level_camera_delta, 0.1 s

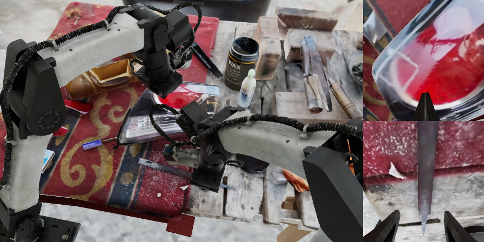R 64 665 300, -3 100 5, 31 -3 95, 58. L -48 574 500, 8 99 12, 76 1 -65, 0. Camera 696, 0 81 58, 100 0 0

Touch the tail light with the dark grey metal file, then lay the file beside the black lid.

R500507502498500499499 L500511495496501502500
